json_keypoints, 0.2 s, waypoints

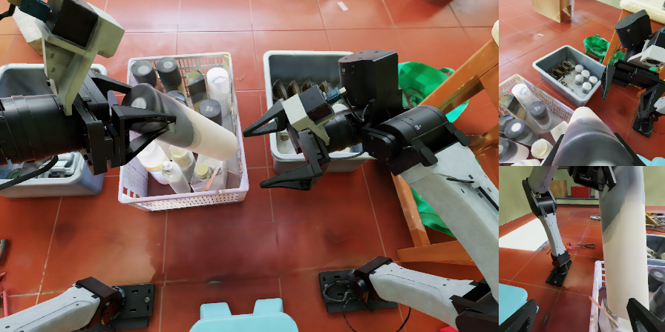R 208 -40 371, -22 96 -16, 98 22 -1, 88. L 236 91 456, 46 -76 -45, -80 -58 16, 46. Camera 45 -1 717, 39 -6 -92, -6 -100 4
{"right": {"points": [233.9, -155.4, 390.6, 155.2, -51.7, 372.0, 260.2, -28.1, 370.6]}, "left": {"points": [180.7, 182.9, 510.4, 209.5, 72.3, 461.0, 262.4, 110.5, 450.6]}}

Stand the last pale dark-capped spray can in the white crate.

{"right": {"points": [236.0, -160.2, 375.1, 153.3, -58.8, 361.3, 257.9, -32.6, 351.3]}, "left": {"points": [174.3, 212.8, 524.1, 235.4, 126.8, 465.8, 251.4, 141.6, 464.9]}}
